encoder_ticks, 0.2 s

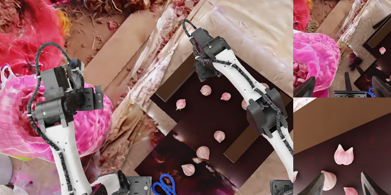R joints 34 150 140 -76 -3 10, 421 -10 54, 3 8 -100, 41 -91 -6, 60. L joints 14 78 97 -85 5 12, 272 361 323, 42 1 -91, 1 -100 0, 94. Camera 5 -15 1280, 25 19 -95, 3 -98 -19
2439,3757,3642,1181,2017,2166,60,2203,2939,3154,1082,2109,2184,94

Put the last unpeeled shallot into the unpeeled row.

2475,3729,3647,1109,2036,2050,62,2203,2939,3154,1082,2109,2184,94
